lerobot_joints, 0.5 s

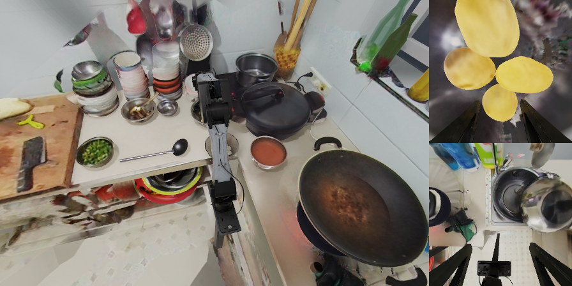R joints -12 78 98 -84 -6 -12, 276 -320 303, 45 2 -89, 2 -100 -1, 92. L joints 87 126 100 -61 4 38, 33 713 44, 6 5 -100, 75 -66 1, 67. Camera -111 1 778, 15 60 -79, 97 -24 1
{"right_j1.pos": -12.0, "right_j2.pos": 77.8, "right_j3.pos": 97.6, "right_j4.pos": -84.1, "right_j5.pos": -6.3, "right_j6.pos": -11.7, "right_grip.pos": 100, "left_j1.pos": 87.0, "left_j2.pos": 125.7, "left_j3.pos": 100.0, "left_j4.pos": -61.0, "left_j5.pos": 3.7, "left_j6.pos": 38.3, "left_grip.pos": 72}

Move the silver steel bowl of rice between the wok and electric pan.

{"right_j1.pos": -12.0, "right_j2.pos": 77.8, "right_j3.pos": 97.6, "right_j4.pos": -84.1, "right_j5.pos": -6.3, "right_j6.pos": -11.7, "right_grip.pos": 100, "left_j1.pos": 87.8, "left_j2.pos": 117.1, "left_j3.pos": 101.3, "left_j4.pos": -64.2, "left_j5.pos": 5.2, "left_j6.pos": 36.8, "left_grip.pos": 72}
